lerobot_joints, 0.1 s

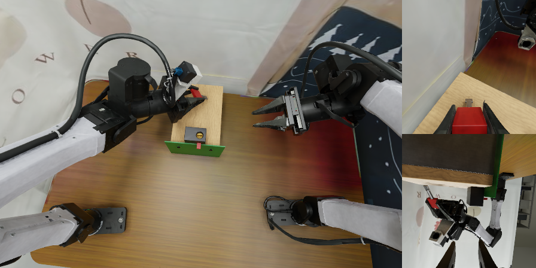R joints 0 87 60 -71 -69 78, 235 -154 199, -4 93 -36, -100 -7 -6, 25. L joints -35 91 50 12 30 15, 319 -12 166, 35 -84 -42, -92 -39 0, 30. Camera 85 -3 609, 27 -3 -96, -4 -100 2
{"right_j1.pos": -0.5, "right_j2.pos": 87.2, "right_j3.pos": 60.2, "right_j4.pos": -71.2, "right_j5.pos": -68.5, "right_j6.pos": 77.9, "right_grip.pos": 27, "left_j1.pos": -34.7, "left_j2.pos": 91.5, "left_j3.pos": 50.2, "left_j4.pos": 12.1, "left_j5.pos": 29.5, "left_j6.pos": 14.6, "left_grip.pos": 33}

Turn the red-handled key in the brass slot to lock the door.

{"right_j1.pos": -0.5, "right_j2.pos": 87.2, "right_j3.pos": 60.2, "right_j4.pos": -71.2, "right_j5.pos": -68.5, "right_j6.pos": 77.9, "right_grip.pos": 27, "left_j1.pos": -34.7, "left_j2.pos": 91.9, "left_j3.pos": 49.6, "left_j4.pos": 13.4, "left_j5.pos": 29.5, "left_j6.pos": 14.6, "left_grip.pos": 31}
